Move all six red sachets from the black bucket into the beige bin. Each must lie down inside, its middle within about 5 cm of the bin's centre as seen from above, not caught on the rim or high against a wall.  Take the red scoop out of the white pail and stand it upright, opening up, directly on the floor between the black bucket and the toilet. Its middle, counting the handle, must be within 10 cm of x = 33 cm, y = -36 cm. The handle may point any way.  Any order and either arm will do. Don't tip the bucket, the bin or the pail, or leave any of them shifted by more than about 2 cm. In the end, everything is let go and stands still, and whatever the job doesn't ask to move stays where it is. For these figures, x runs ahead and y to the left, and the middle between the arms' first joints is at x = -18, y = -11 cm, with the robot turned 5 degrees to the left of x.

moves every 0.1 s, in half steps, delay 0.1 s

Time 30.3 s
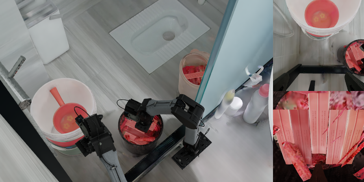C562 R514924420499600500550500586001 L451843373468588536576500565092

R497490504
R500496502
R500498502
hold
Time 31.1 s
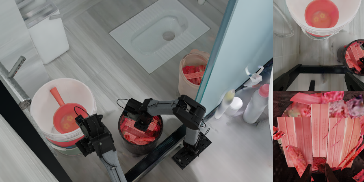C562 R509923422491600503550501587032 L451843373468588536576500565092

R454524528513500524512
R456528528513500524505
R462534525511500520500
R484534514505500509500
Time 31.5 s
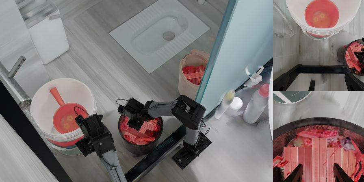C562 R497924428470594514549502587052 L451843373468588536576500565092

R491536509501502504500
R486536510501502504500
R493534507
R502538502
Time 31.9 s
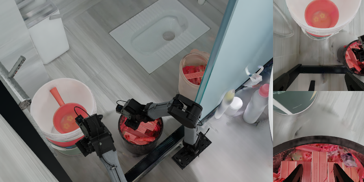C562 R492927431462591518548503587052 L451843373468588536576500565092

R502536502
R499536504
R502530502
R497526504
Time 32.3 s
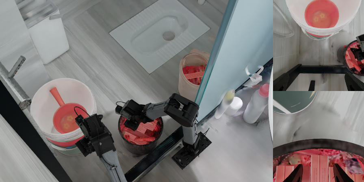C562 R491930431463591518548503587052 L451843373468588536576500565092

R495526505
R495528507
R493528507
R493520507
